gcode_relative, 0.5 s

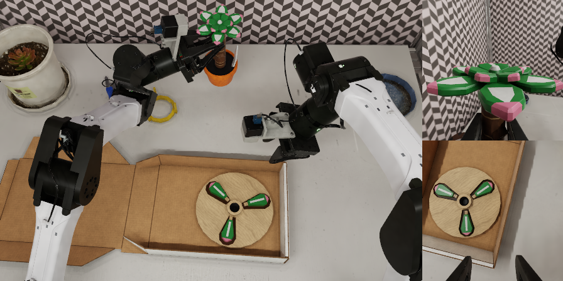R 346 -124 146, -8 46 -88, 98 18 1, 46. L 558 -9 223, 29 -92 25, -95 -31 -5, 26. Camera -1 -5 851, 46 1 -89, 1 -100 0

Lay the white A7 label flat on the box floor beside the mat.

T1 G91 G1 X67.2 Y-7.7 Z3.2 A18.7 B1.7 C-7.3 S51.8
T2 G91 G1 X1.1 Y0.2 Z-1.4 A-0.2 B0.1 C-3.6 S11.7
